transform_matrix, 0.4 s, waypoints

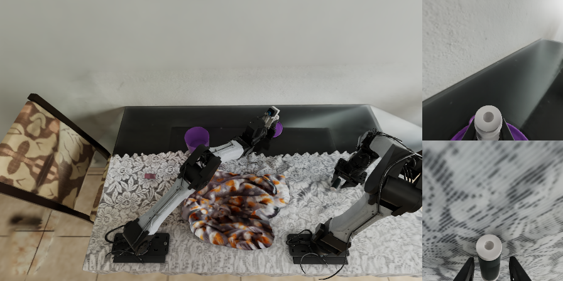R 223 -439 24, -20 15 -97, -64 -77 1, 37. L 518 -227 41, 68 -71 -17, -72 -70 1, 20. Camera -81 42 869, 51 2 -86, 1 -100 -2
right matrix: 0.742 -0.638 -0.204 0.223 -0.619 -0.770 0.154 -0.439 -0.255 0.012 -0.967 0.024; gripper: 0.037
left matrix: 0.125 -0.719 0.684 0.518 -0.122 -0.695 -0.709 -0.227 0.985 0.005 -0.174 0.041; gripper: 0.020

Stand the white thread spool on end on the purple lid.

right matrix: 0.750 -0.631 -0.198 0.225 -0.611 -0.776 0.159 -0.438 -0.254 0.002 -0.967 0.007; gripper: 0.035
left matrix: 0.118 -0.719 0.685 0.517 -0.114 -0.695 -0.710 -0.228 0.987 0.005 -0.164 0.048; gripper: 0.037
